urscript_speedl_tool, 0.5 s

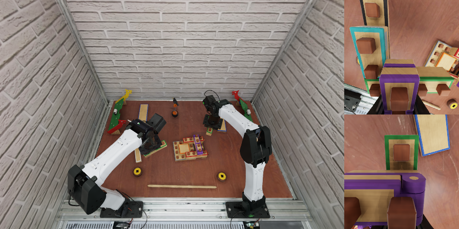R 240 788 539, 7 98 18, 93 0 -36, 31. L -100 707 359, 0 98 21, 88 -10 46, 31. Camera 903, 0 78 63, 100 0 0

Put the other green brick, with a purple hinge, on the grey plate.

speedl(in_tool([0.000, 0.000, 0.000, 0.00, 0.00, 0.00]), a=5) # right
rq_move(255) # right
speedl(in_tool([-0.067, 0.150, 0.110, 0.07, -0.42, 0.67]), a=5) # left
rq_move(255) # left
